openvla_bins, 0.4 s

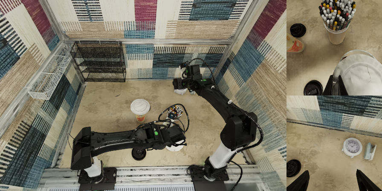R 236 -87 867, -16 -16 97, 98 -16 13, 82. L 116 195 709, 28 7 96, 88 37 -28, 10. Camera 872, 0 -62 -78

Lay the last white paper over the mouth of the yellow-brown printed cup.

128 128 128 128 128 128 223 128 128 128 128 128 128 0
